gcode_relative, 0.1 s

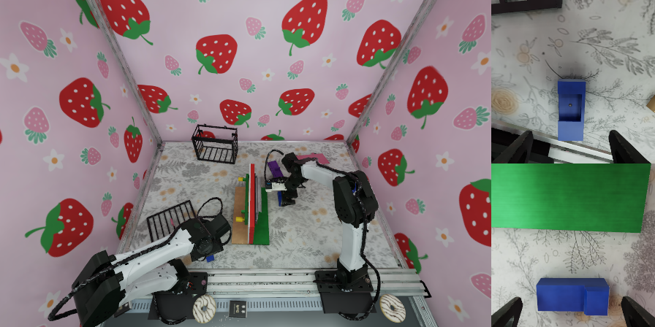R 355 -116 37, -1 28 -96, 100 0 -1, 91. L 107 209 56, 11 5 -99, 34 -94 -1, 70. Camera -117 65 878, 62 -1 -78, -1 -100 0

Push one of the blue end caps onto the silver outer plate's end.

T1 G91 G1 X0.0 Y0.0 Z0.0 A0.0 B0.0 C0.0 S91.8
